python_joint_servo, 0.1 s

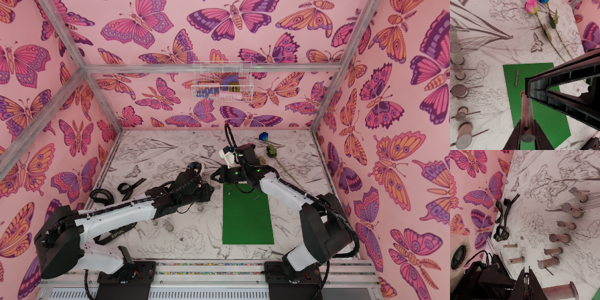R joints 30 88 58 -11 -38 35, 305 -9 181, 21 83 -52, 32 -56 -77, 4. L joints -51 81 50 -10 -4 -46, 265 -1 155, 53 -54 -65, -21 -83 52, 13. Camera -126 -62 882, 63 1 -78, 0 -100 -1
right.servo_j([0.520, 1.543, 1.018, -0.193, -0.670, 0.610])
right.gripper.move(0.004)
left.servo_j([-0.893, 1.410, 0.875, -0.176, -0.078, -0.808])
left.gripper.move(0.013)

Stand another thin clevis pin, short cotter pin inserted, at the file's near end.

right.servo_j([0.521, 1.552, 1.012, -0.184, -0.674, 0.618])
right.gripper.move(0.000)
left.servo_j([-0.891, 1.409, 0.875, -0.170, -0.080, -0.809])
left.gripper.move(0.000)
